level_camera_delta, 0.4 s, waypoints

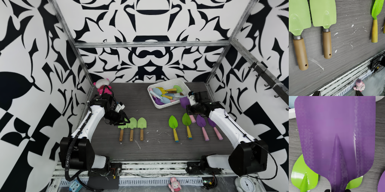R 307 723 455, -11 86 49, 99 4 15, 17. L -116 711 354, 64 77 -1, 77 -63 1, 38. Camera 884, 0 78 63, 100 0 0

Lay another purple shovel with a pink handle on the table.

R476550374488516517483 L500500500500500500499
